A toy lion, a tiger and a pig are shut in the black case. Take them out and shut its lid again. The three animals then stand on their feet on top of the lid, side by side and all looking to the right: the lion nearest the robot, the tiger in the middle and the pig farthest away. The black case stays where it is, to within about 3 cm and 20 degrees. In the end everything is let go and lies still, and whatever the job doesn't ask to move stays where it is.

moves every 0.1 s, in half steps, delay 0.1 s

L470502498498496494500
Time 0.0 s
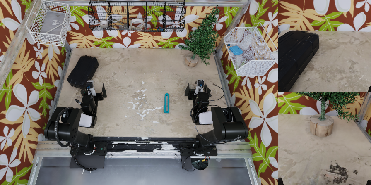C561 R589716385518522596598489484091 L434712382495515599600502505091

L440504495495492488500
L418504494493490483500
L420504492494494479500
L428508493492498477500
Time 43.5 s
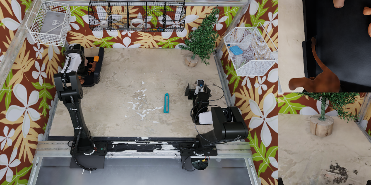C561 R589716385518522596598489484091 L399726407469595510595531498028

L503474510510502501490
L505476508508502501490
L505476508508500501490
L501476508508500501490
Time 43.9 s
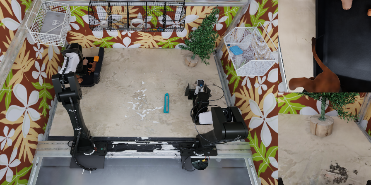C561 R589716385518522596598489484091 L399726408470595511595531497028

L502476506508500501490
L502478506508500501490
L502480504506500500490
L502490502
hold
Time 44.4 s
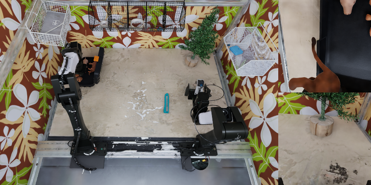C561 R589716385518522596598489484091 L399722408469594515595531499028

hold
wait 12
L488508471498492500490
L478514444496484500490
L468514419496478500490
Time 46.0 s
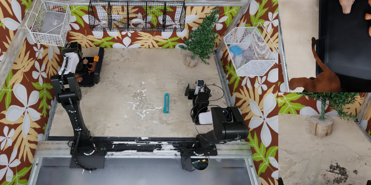C561 R589716385518522596598489484091 L400726405470595511595531498028

L466492441504480502490
L458480447510476503490
L458484447510474505490
L457496429506472504490
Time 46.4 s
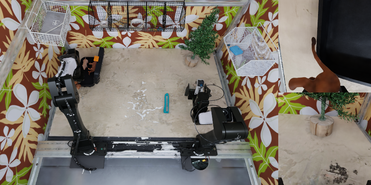C561 R589716385518522596598489484091 L397727395470595506595530504028

L462496443504476504490
L460494443504476504490
L458494441506476504490
L456498422504472504490
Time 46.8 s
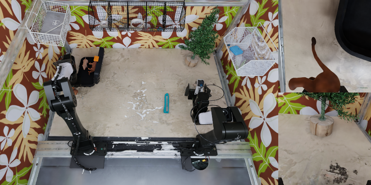C561 R589716385518522596598489484091 L392729384470595501595529514028

L463494439504476506490
L462494441504476506490
L461498437504476506490
L456504418500474506490
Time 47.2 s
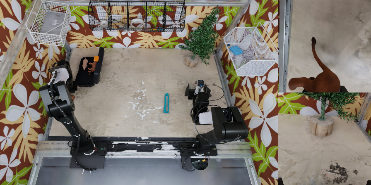C561 R589716385518522596598489484091 L388731373470595498593529523028

L463498437502478506490
L464498441502478506490
L466498443502478506490
L465500435500478506490
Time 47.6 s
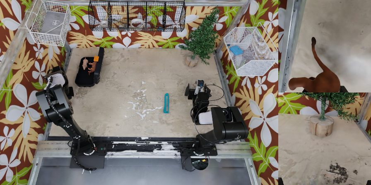C561 R589716385518522596598489484091 L383732363471595493590530532028

L470510448500482506490
L477516464502486506490
L482520477502490506490
L481518483502492506490
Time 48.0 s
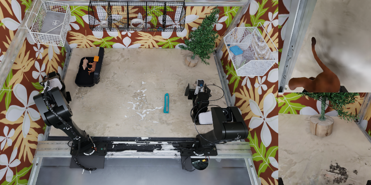C561 R589716385518522596598489484091 L381736356472595490588530537028

L483514487502492506490
L485514491502494506490
L487516491500494506490
L489518489500494504490
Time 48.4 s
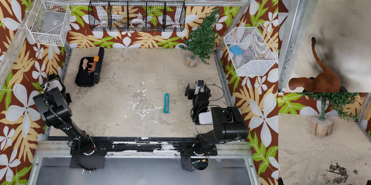C561 R589716385518522596598489484091 L380737356471595491587530538028

L489522489498494504490
L489522487498494504490
L489518487496494504490
L491512487496494504490
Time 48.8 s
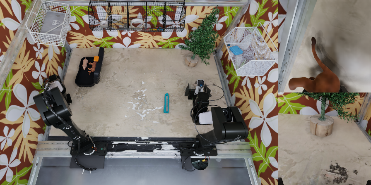C561 R589716385518522596598489484091 L380739356470595492587530539028

L491508487496494504490
L491508487496494502490
L491508487496494502490
L493506487498494502490
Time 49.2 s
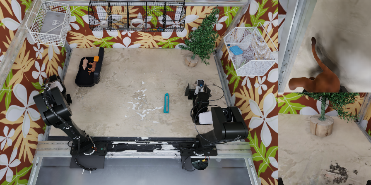C561 R589716385518522596598489484091 L379740355470595491587531539028

L495504490
L498502494
hold
hold
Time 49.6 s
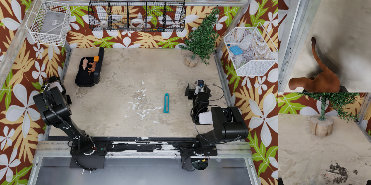C561 R589716385518522596598489484091 L379741354469595490586532541028

L500498500500500500526
L500498500500500500526
L500498500500502500520
hold
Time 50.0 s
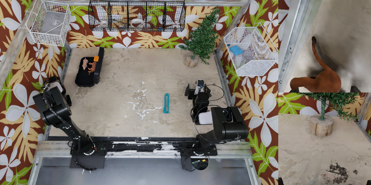C561 R589716385518522596598489484091 L379741354469595490585532541052

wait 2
L504486502
L508474503
L514454505
L517436507
L519412513
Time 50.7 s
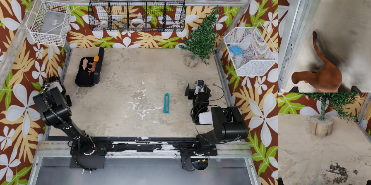C561 R589716385518522596598489484091 L380738353470595489586532541053

L525398514
L521422508
L518454499
L513482491496498498500
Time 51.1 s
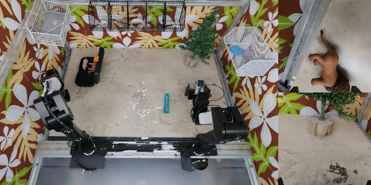C561 R589716385518522596598489484091 L381726356468595492585532541053

L510490495
L508490501
L506488502
L504488506
